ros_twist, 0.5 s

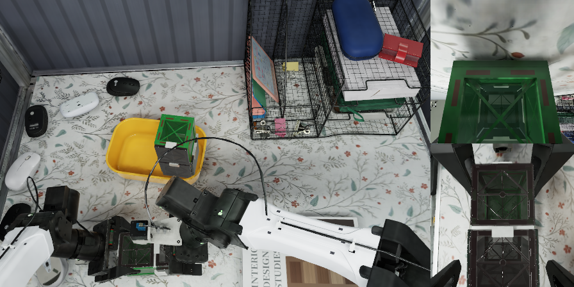R 183 98 109, 0 49 -87, 100 0 0, 89. L 182 188 62, 0 -71 -70, 100 0 0, 77. Camera -5 11 864, 49 -1 -87, -5 -100 -1

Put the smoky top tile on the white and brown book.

right_twist: {linear: {x: 0.000, y: 0.000, z: -0.008}, angular: {x: 0.00, y: 0.00, z: 0.00}}
right_gripper: {position: 0.089}
left_twist: {linear: {x: 0.000, y: -0.001, z: 0.000}, angular: {x: -0.01, y: 0.00, z: 0.00}}
left_gripper: {position: 0.036}
